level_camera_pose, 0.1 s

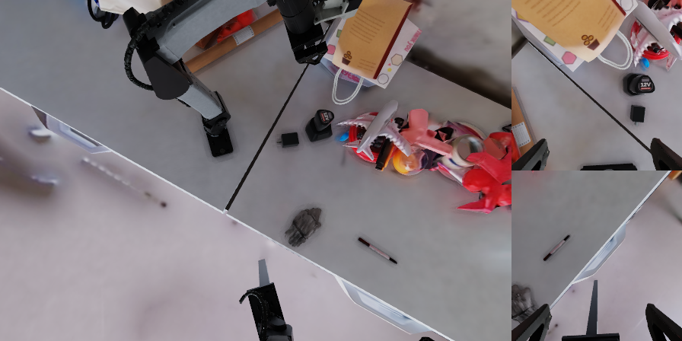R 324 513 -276, 42 90 10, 22 0 -97, 89. L 124 522 385, 40 91 10, 23 0 -97, 92. Camera 812, 0 99 17, 100 0 0
R581628181542590510522500403089 L531631346540591510523500403092

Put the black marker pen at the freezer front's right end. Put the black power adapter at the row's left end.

R585641190539592503503502400074 L531641337540591513523504403085
